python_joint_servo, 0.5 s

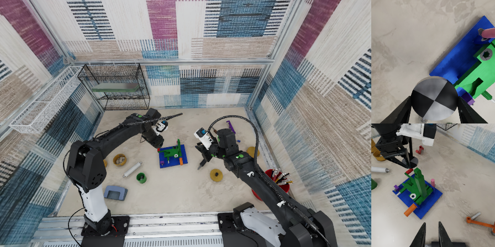R joints 19 65 43 -15 -25 -17, 299 -124 184, 54 64 -55, 76 -65 -1, 15. L joints -28 113 95 -60 3 11, 374 99 100, 14 -14 -98, -63 -77 2, 59. Camera -45 -60 794, 62 -1 -78, -3 -100 -1
right.servo_j([0.330, 1.129, 0.754, -0.262, -0.437, -0.298])
right.gripper.move(0.015)
left.servo_j([-0.480, 1.969, 1.657, -1.045, 0.050, 0.199])
left.gripper.move(0.059)

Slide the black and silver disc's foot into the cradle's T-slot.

right.gripper.move(0.016)
left.servo_j([-0.603, 1.819, 1.469, -0.950, -0.007, 0.024])
left.gripper.move(0.019)
